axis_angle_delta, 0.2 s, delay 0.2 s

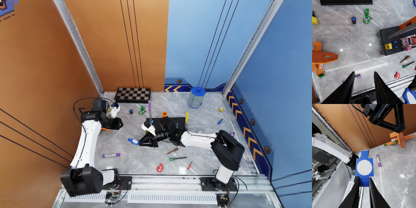R 173 144 189, -28 94 -21, 86 14 -49, 19. L 274 290 213, 38 -25 -89, -21 -96 18, 43. Camera -131 52 897, 64 1 -77, 1 -100 -1

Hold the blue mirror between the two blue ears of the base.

right position: 4.7 -9.0 3.1; rotation: 0.52 -0.85 -0.09 26.2; gripper: 0.0
left position: -2.6 -7.3 2.3; rotation: -0.33 -0.23 -0.91 35.8; gripper: 5.6
